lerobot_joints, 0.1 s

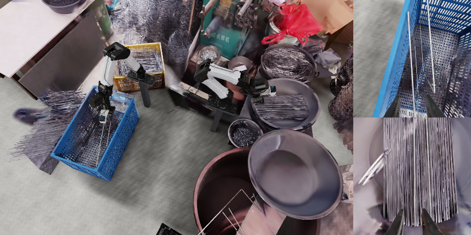R joints -83 41 32 -41 -8 -10, 53 -533 539, 22 -62 -75, -94 -34 0, 26. L joints 166 109 54 -12 -15 -31, -393 364 397, -44 -15 -88, -33 94 0, 36. Camera -847 -319 1762, 42 17 -89, 38 -92 0
{"right_j1.pos": -82.7, "right_j2.pos": 40.6, "right_j3.pos": 32.1, "right_j4.pos": -41.3, "right_j5.pos": -8.0, "right_j6.pos": -9.8, "right_grip.pos": 27, "left_j1.pos": 165.9, "left_j2.pos": 108.9, "left_j3.pos": 54.5, "left_j4.pos": -11.6, "left_j5.pos": -14.6, "left_j6.pos": -30.6, "left_grip.pos": 38}

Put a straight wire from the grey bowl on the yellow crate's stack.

{"right_j1.pos": -82.7, "right_j2.pos": 40.6, "right_j3.pos": 32.1, "right_j4.pos": -41.3, "right_j5.pos": -8.0, "right_j6.pos": -9.8, "right_grip.pos": 26, "left_j1.pos": 166.9, "left_j2.pos": 112.3, "left_j3.pos": 53.7, "left_j4.pos": -7.3, "left_j5.pos": -16.2, "left_j6.pos": -31.6, "left_grip.pos": 37}
